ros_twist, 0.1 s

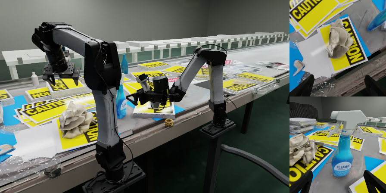R 327 13 170, 93 34 -13, 35 -94 3, 94. L 338 348 295, 46 -23 -86, -50 -86 -4, 90. Camera -490 542 534, 75 -56 -36, -60 -80 0

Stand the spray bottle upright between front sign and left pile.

right_twist: {linear: {x: 0.006, y: -0.001, z: 0.000}, angular: {x: 0.00, y: 0.00, z: 0.00}}
right_gripper: {position: 0.094}
left_twist: {linear: {x: 0.000, y: 0.000, z: 0.000}, angular: {x: 0.00, y: 0.00, z: 0.00}}
left_gripper: {position: 0.091}
